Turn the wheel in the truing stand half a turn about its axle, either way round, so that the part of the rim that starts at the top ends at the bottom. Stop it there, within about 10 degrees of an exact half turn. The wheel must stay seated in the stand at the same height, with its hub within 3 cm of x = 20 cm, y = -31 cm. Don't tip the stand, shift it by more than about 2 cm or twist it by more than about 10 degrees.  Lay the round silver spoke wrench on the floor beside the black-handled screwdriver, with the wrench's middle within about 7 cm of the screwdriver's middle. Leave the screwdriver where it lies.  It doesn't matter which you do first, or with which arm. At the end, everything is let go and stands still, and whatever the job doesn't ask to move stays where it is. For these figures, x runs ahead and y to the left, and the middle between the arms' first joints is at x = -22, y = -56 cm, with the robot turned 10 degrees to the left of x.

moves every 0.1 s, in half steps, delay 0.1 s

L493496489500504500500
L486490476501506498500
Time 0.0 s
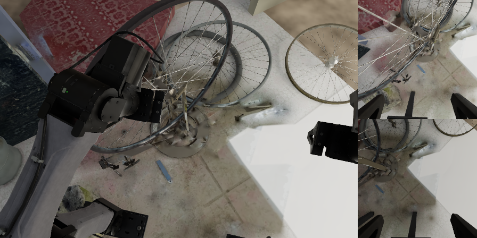C566 R584624294509588547598502478092 L473625318508588546598501482092

L463482449503510497500
L439474424505514497500
L399472402510506500500
L373478394511500504500
L361504405503486514500
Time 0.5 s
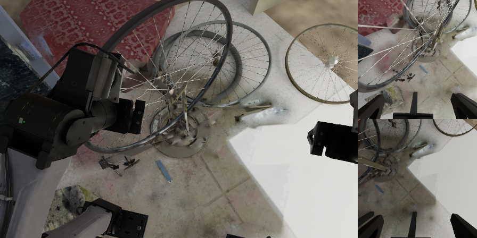C566 R584624294509588547598502478092 L457620308508584553599501484092

L365524421494480520500
L373552441478480520500
L374566451467480518500
L378588463458488504500
L381602472453494490500
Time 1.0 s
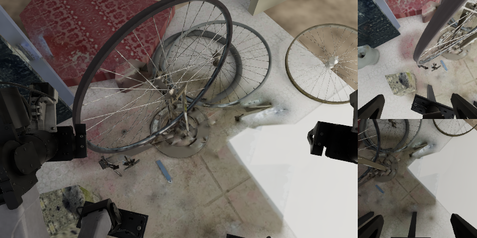C566 R584624294509588547598502478092 L428625295484587546599512511092

R493498506503494497500 L385622484460502470495
R486496511504490493500 L392630496472508457495
R471492523512476483500 L404636510496508448493
R455484537521464475500 L411636525516508445495
R438472549532450462500 L422640535538502444493
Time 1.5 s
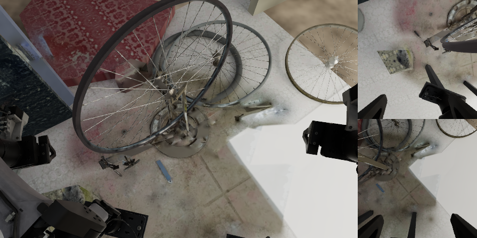C566 R580626297506587548599500487092 L401656290509598518596487523083

R429456558544442453500 L426644544553498445495
R419448566553438447500 L434650552566492450492
R416442573557438446500 L438648560576488456495
R411438576561440445500 L446648570583488466493
R407434577565442444500 L450646575584486474495
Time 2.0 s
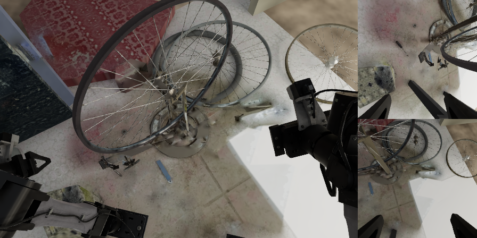C566 R562624306502575566594477524092 L388687294537582544583450523073

R400430573569442445494 L464642584581492487492
R395422568574444446494 L471640589580498498495
R387416561576446445493 L486634598572508510493
R381414554578448447500 L490632605566516520495
R373412544582450448494 L503624620559526532492
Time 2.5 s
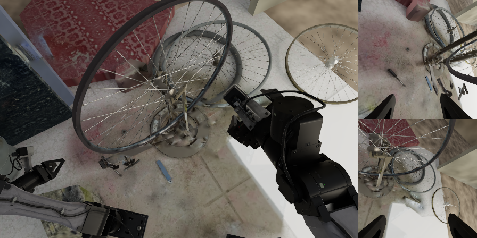C566 R534622317485550585560436548083 L384726308545554572577436500060

R369416539582454448495 L516620623553532535495
R362420532584456448494 L534616621549538536500
R355424530585458450500 L543618615545540537500
R352432518585462451495 L557616612543542535500
R350430510588464453500 L570614609539542534500
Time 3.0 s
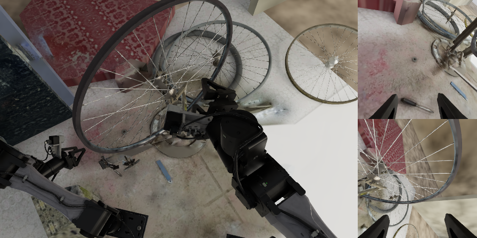C566 R503618321463523590517406531075 L392754331553549570584460464055

R356430501588466455500 L582610604539544534500
R364430497589470459500 L589606600536544533500
R377434500584476464500 L586598589533538529500
R384434502579478469500 L581590576529534526500
R403426516565484481500 L566576556523524519500
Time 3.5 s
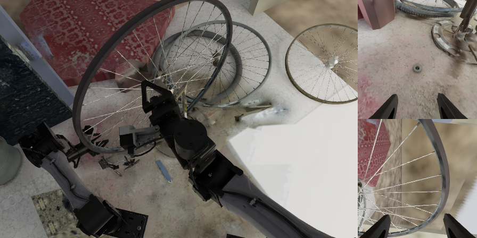C566 R475620323445503584482402492073 L409776351562549562575489434055

R420410525556488493500 L554568545518518516500
R446406523542492505500 L535552529511510510500
R462418515530494507500 L525540519505506505500
R476438503522494507500 L514526507
R485448499516496509500 L510516500
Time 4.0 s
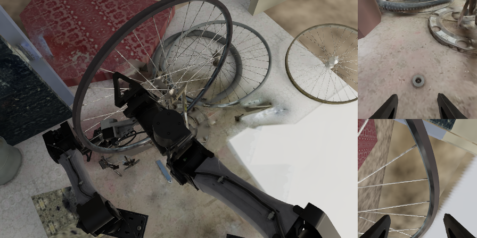C566 R465615328441493581476406474073 L416784358563549560569501427055

R489456496514496509500 L511514493497498495500
R491458496512496509500 L512514489496500493500
R491458496512496509500 L514514489496500493500
R491460496512496507500 L516514488496500493500
R493464497510498508500 L515510486494500493500
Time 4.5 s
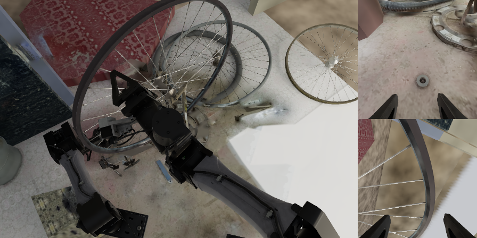C566 R464613328441490580477407471073 L415785359562550561569503428055

R495474497507498504500 L512506491496500493500
R495488497 L507500496
R495500497 L506498499
R498504499 L504496499
R498504500 L502494501
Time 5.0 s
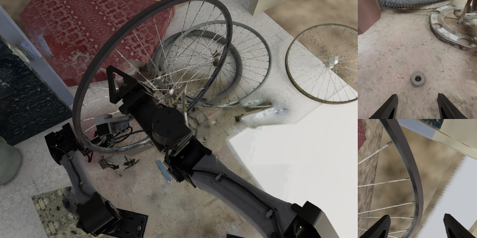C566 R463608328440485579480408467073 L417787358562550560570500428055

L502494501
L502494501
L502496501
hold
hold
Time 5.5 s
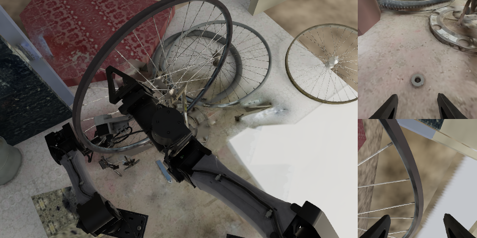C566 R463608328440485579480408467073 L417786358563549560569500428055

R500504502
R500504502
R500504502
R500504502
R500504500
R500506502
R502504500
R500504500
R490502509500500498500 L503506503
R479498515501500496500 L504512507
R463494535 L511524514
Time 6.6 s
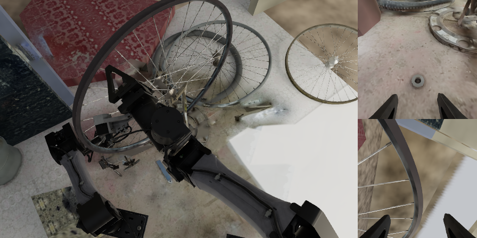C566 R463608328440484579480408467073 L417786359563548561569500428055

R452492550503500495500 L520536514
R453494552 L526542515500498498500
R458502549 L524542515
R474506537497500495500 L518536516
R482504529 L507526523505494503500
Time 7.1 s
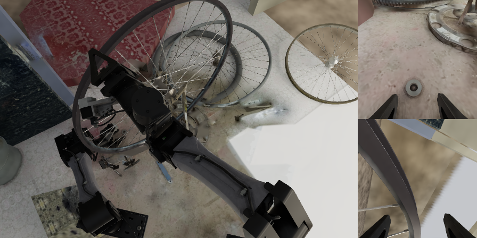C566 R453605338440483578480409465073 L423794361565548559568495427055

R493506516 L502516526505494505500
R498508509 L500512525506494507500
R499512506 L497510521506496509500
R501510504 L492510520506496509500
R501508506 L493508516506498509500
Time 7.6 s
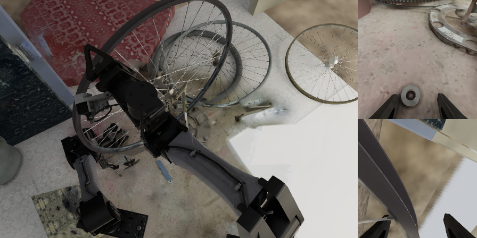C566 R451605339440484578479409465073 L425796363565546560570494428055

R501508504 L494508512504498509500
R501506504 L496510507504498509500
R501504504 L497510505504498509500
R503502503 L497510505504498509500
R503500503 L497510503504498509500
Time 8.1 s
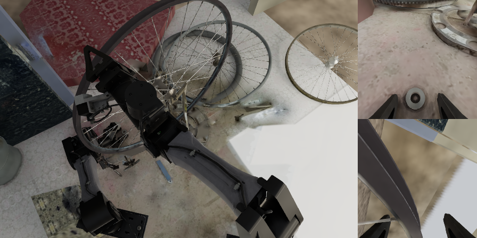C566 R451606339439485578479408466073 L424796365564546561570497429055

R503498503 L500512500501498506500
R503498503 L503512495
L506512492
L510512489
L510510489
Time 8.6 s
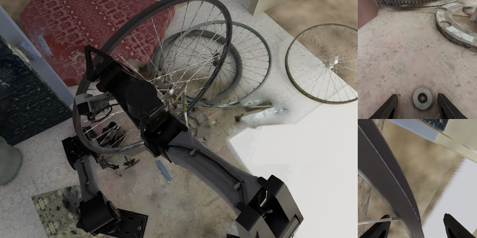C566 R451606340439485578478409466073 L422796366562547563571501430055

L512510489
L512510489
L510510489
L508506490
L508504490
L508504490
L506504490
L505502495
L503502495
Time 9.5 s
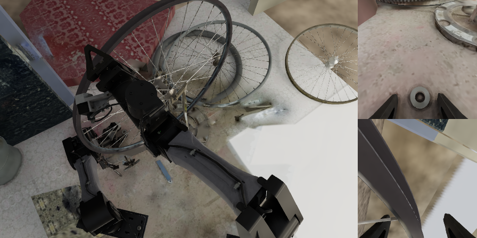C566 R451606340439485578478409466073 L423796365562547562571500430055

L503500495
L503502495
L503500495
L503500495
L503500495
L503500497
hold
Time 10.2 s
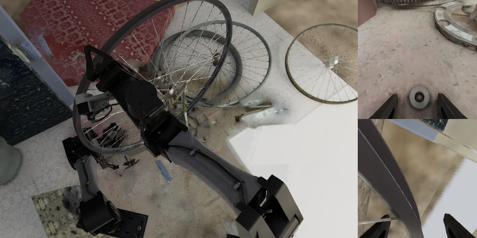C566 R451606340439485578478409466073 L423797365562547563571500430055

hold
R500500498500500500495 L501500498498500499495
R500500498500500500495 L502500500498500499495
R502500500500500500492 L500500500498500500492
R502500500500500500492 L498500500498500500492
R502500500500500500492 L498500500498500500492
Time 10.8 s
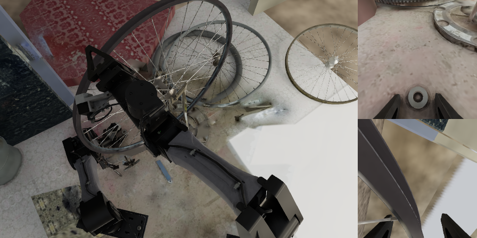C566 R451606340439485578478409466063 L424797365563547563571500429045

R500500498500500500492 L499500502498500500492
R502500500500500500492 L497500503498500500492
R502500500500500500492 L497500503499500502492
R500500498500500500492 L495498505500498502492
R500500500500500500492 L495498505500498502492
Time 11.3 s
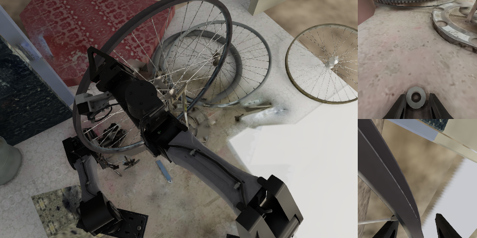C566 R451606340439485578478409466050 L424796364563546562570499429032

R500500500500500500492 L495498505500498502492
R500500498500500500492 L495498505500500502492
R500500500500500500492 L495498505500500502492
R500500500500500500492 L495498505500500502495
R500500498500500500492 L495498505500500502495
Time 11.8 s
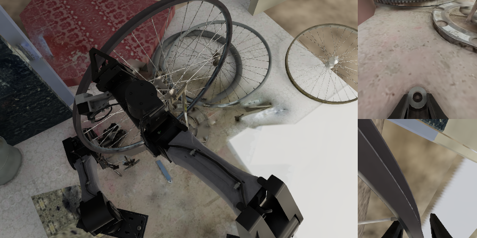C566 R451606340439485578478409466034 L424797364563546562570499429025

R500500500500500500492 L495498505500500502506
R500500500500500500492 L495498505
R502500500500500500492 L497498505
R500498498500500500492 L497498505
R500496498502500501492 L495498505
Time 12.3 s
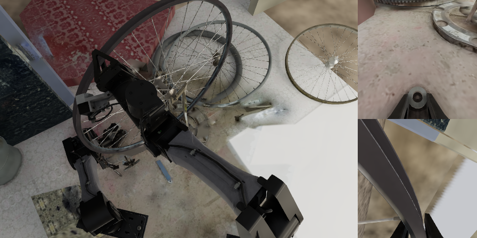C566 R451607340439486578477409466020 L424797364563546562570499429025

R499494496500500502492 L495498505
R499494496501498504495 L495498505
R500494498499498506495 L495498505
R500494498499498506506 L482468512502500501500
R500494498499498506500 L468438520507502503500
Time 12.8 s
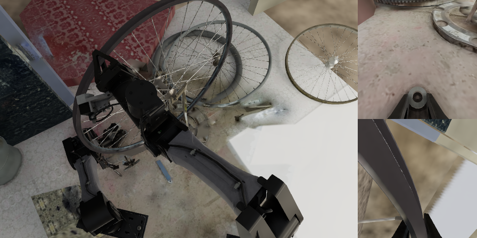C566 R451607340439486578476410465020 L424797364563546562570499429025

R499494496499498506500 L457416508507500503500
R497500497 L440396506511500504500
R492504492 L429388523518500508500
R489506490 L418386546527500512500
R489506490 L426422546527498512500
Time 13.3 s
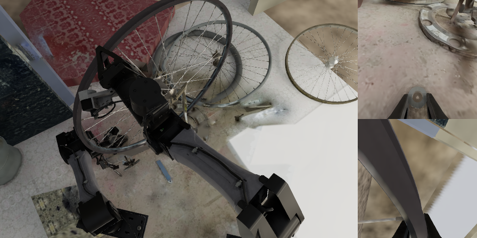C566 R453605342441484579477409465019 L426791355566550556569490428025

R490506492 L446460531521496510500
R490506492 L459472526518496506500
R492506492 L459470526518496506500
R492506492 L461470526518496506500
R492506492 L461468526518498506500
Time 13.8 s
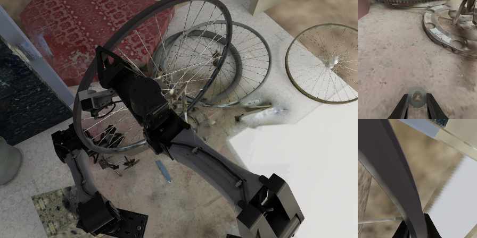C566 R453605342441484579477409465019 L424790356565550557569492428025

R492506494 L461468526517498504500
R492504494 L461468526517498504500
R495504495 L463468527517498504500
R495502497 L469470526515498503500
R497502497 L480470527515500503500
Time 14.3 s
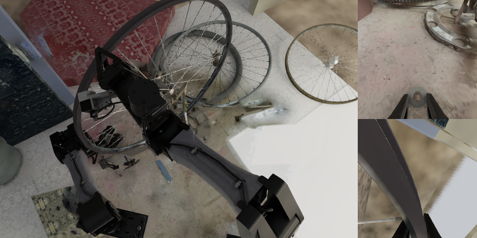C566 R453606341441484579477409465019 L421790356563551559570494429025

R498502499 L486472528513502501500
L487474526511502502500
L488478521509502502500
L491482516
L494488512
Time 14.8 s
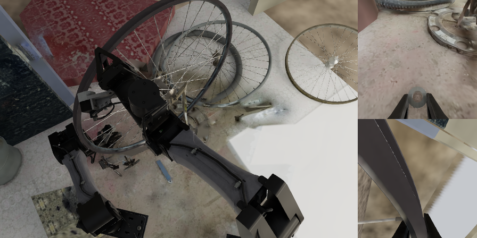C566 R453606341441484579477409465019 L420787358563547561570498429025

L497496505
hold
L501504498
L501504498
hold
L501504498
L501504498
L501504498
L503504497
L503504495
L503504495
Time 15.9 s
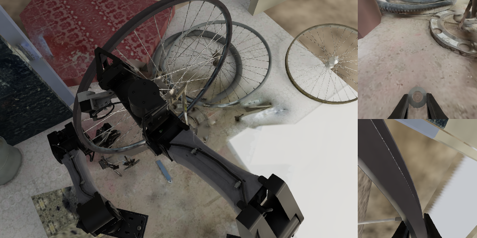C566 R453606341441484579478409465020 L419786360563547562570500429025

R505496503496500501500 L497504488497500503500
R511492510495500503500 L492506483494500508500
R526482523490500509500 L484508467489502515500
R541472536487500513500 L475508453485504522500
R565460557480502521500 L470510433478508530500
R585452573475506526500 L473514418473514535500
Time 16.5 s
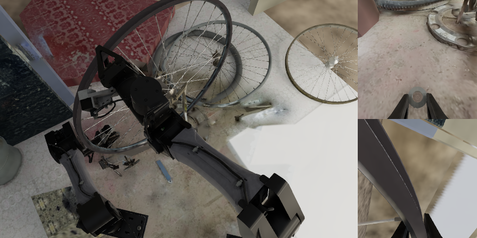C566 R454605343440484578483407468021 L417786356561551560568504427025

R607452588468508532500 L488522396467522536500
R621454597465508533500 L503530378463530535500
R629466604463508535500 L515536371463534527500
R634476607463508533500 L522540372464534521500
R632488609465508533500 L523542386468528514500
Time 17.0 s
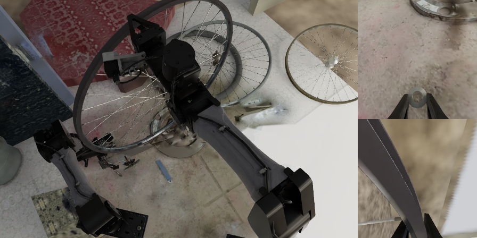C566 R475597360444488582509401491020 L414788340556571543555508417025

R635498612466512532500 L524540400471522509500
R639512613467514534500 L522538419476514503500
R641524611467514534500 L524538427478510501500
R640538609466514532500 L528534434477506497500
R642550609465514533500 L531532437478504495500
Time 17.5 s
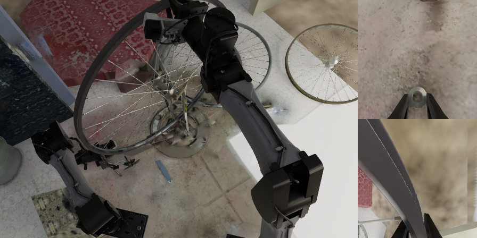C566 R494599377447492585532406512020 L413791335554576537547510412025

R639566605465514533500 L531530439478502493533
R639578601463514533500 L532530441478500493533
R635592596463514533500 L532530441477500491518
R630604591461512534500 L532530441477500491500
R624616584461512534500 L518508453480500494500
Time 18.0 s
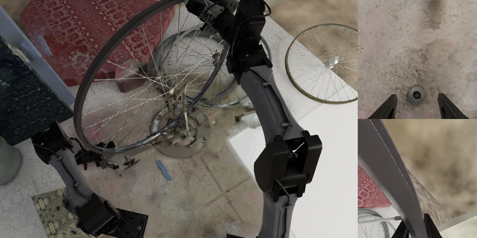C566 R518613396451499587559427533020 L414792333554577534546507411057

R621624579461512534500 L501482469485502497500
R610632569460510532500 L485456489492502500500
R601640563462508531500 L472436504
R591650555460508532500 L456414521
R583656548461508534500 L444400534505500505500
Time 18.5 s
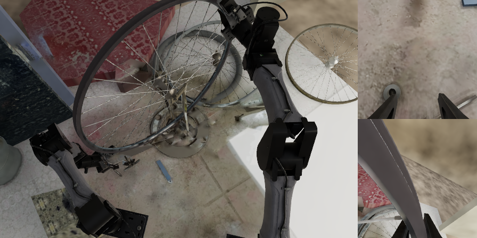C566 R535636408452508588578457546020 L415790326557577527545498411057

R573662539463508533500 L452412532505500505500
R563662533463508533500 L466428520
R549662524466508532500 L491466506
R537658518468508532500 L509494496497500497500
R525652509470508532500 L510498498
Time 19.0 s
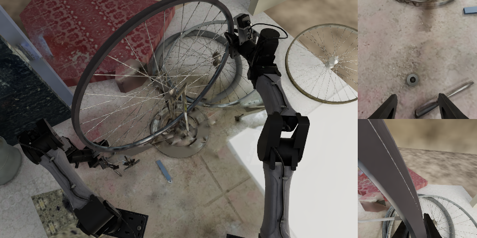C566 R544666412451518585586493551020 L410781330555578529546501411057

R517648502472506531500 L506498499
R506648492472506531500 L506498499
R498650484471506533500 L506498499
R488650476471506533500 L506498499
R480650468469504536500 L506496499
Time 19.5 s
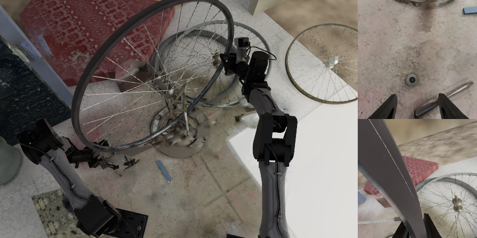C566 R544698410448525582584532544019 L410781329556578529546501411057

R470648458469504536500 L506496499
R462642451469502536500 L506498499
R454630445471502535500 L506498499
R450618442474500537500 L504498499
R450598444479502534500 L504498499
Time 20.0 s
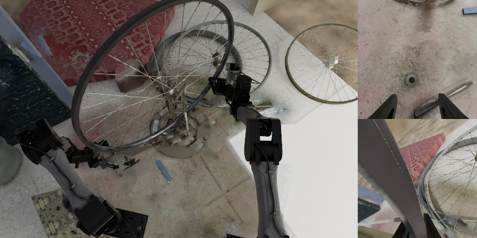C566 R534725400443531576573563528019 L410781329556578529546500411057

R453578449486502530500
R464554459493504522500
R477536471502506516500
R490518484508508508500
R501510494513510505500
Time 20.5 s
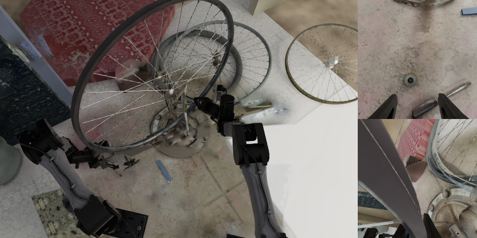C566 R518744385434534567553584509019 L410781329556578529546500411057

R513500505518510500500
R521494512521510495500
R532486521524510490500 L499498502
R539480528528510487500 L499498502
R544478531529510485500 L499498502
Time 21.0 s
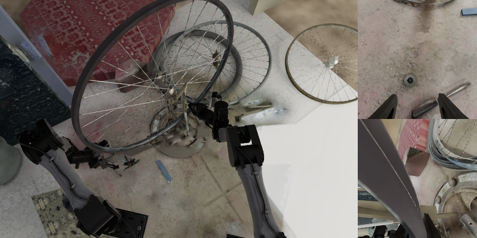C566 R512748380431533565546589503019 L410781329556578529546499411057

R545478533529510485500 L499498502
R545478533529510485500 L499498502
R545478533529510485500 L499498502
R540478530527508485500 L499498502
R533480525525506486500 L499498502
R533480525524506486500 L497498505
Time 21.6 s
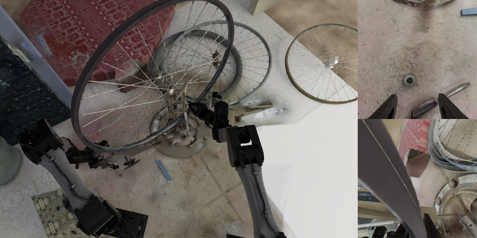C566 R513748380432532567546589505019 L410781329556578529546499411057

R528484522522506487500 L497498505
R520488516516504488500 L497498505
R508496508510502491500 L497498505
R499504502503500495500 L497498505
R493508497 L497498503
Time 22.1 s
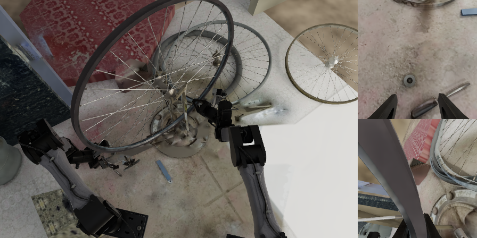C566 R518744384436527572550585513019 L410781328556578529546499411057

R490512494 L497498503
R490512492 L497498503
R492512494 L499498504
R494512493 L499498504
R497512495 L497498503
R497512495 L499498502
R499512494 L497498503
R499512494 L499498502
R499510494 L499498502
R499510494 L499498502
R499510494 L499498502
R499510494 L497504507
R499510494 L498512511
R499510494496498499509 L500528518
R499510494 L506546519
